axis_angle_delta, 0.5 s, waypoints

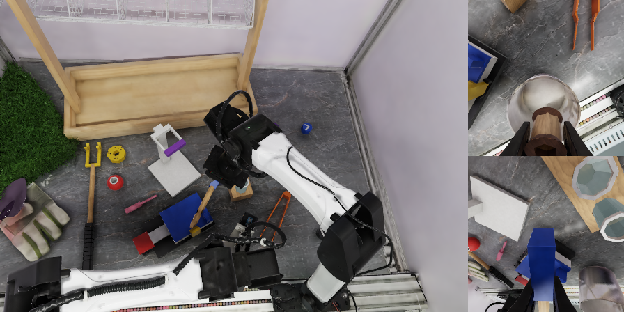R 282 -63 135, -2 27 -96, -47 -85 -23, 17. L 94 -86 114, 28 -17 -94, -51 -86 1, 32. Camera 5 -6 865, 42 -13 -90, -6 -99 11

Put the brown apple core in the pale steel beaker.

right position: 0.0 0.0 0.0; rotation: -0.94 -0.08 0.33 0.4; gripper: 0.0
left position: 0.2 0.0 -2.9; rotation: 0.83 -0.46 0.31 0.4; gripper: 2.8
